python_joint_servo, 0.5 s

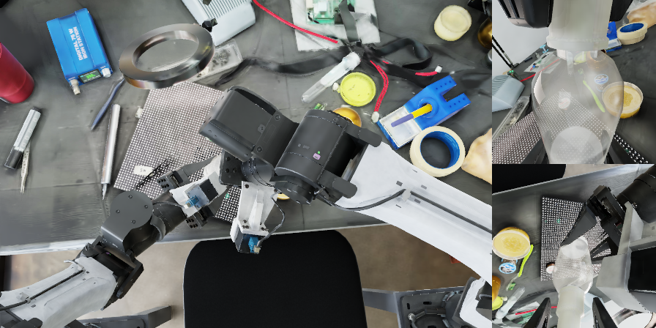R joints 56 110 110 -68 1 -113, 250 38 204, 22 29 -93, 16 93 32, 43. L joints -36 86 15 55 16 25, 268 77 110, 58 -77 -27, -80 -49 -34, 50. Camera 89 44 820, 26 -2 -97, -8 -100 0
right.servo_j([0.978, 1.924, 1.916, -1.192, 0.024, -1.973])
right.gripper.move(0.043)
left.servo_j([-0.627, 1.505, 0.263, 0.957, 0.283, 0.433])
left.gripper.move(0.050)

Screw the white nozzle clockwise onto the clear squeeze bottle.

right.servo_j([0.978, 1.924, 1.924, -1.202, 0.024, -1.973])
right.gripper.move(0.027)
left.gripper.move(0.044)
